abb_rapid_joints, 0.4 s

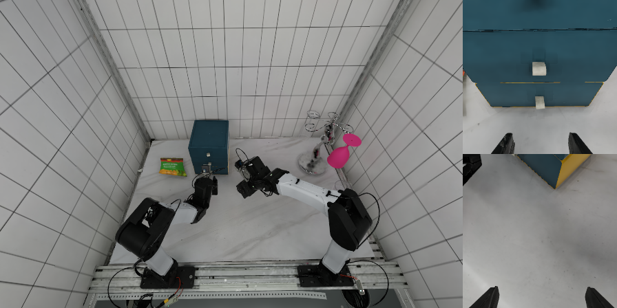R joints 40 103 75 -29 1 0, 347 -7 115, 42 36 -83, 65 -76 1, 77. L joints -28 94 32 36 -24 -10, 397 166 98, 92 -4 -39, -5 -100 0, 48. Camera -107 55 875, 64 0 -76, -1 -100 -1
T_ROB_R: MoveAbsJ [40.3,102.6,75.4,-29.5,0.6,-0.2], vmax, fine, tool0;
T_ROB_R: g_MoveTo 77.4;
T_ROB_L: MoveAbsJ [-28.1,94.1,32.5,36.4,-23.7,-10.4], vmax, fine, tool0;
T_ROB_L: g_MoveTo 48.1;

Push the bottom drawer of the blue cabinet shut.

Stop;
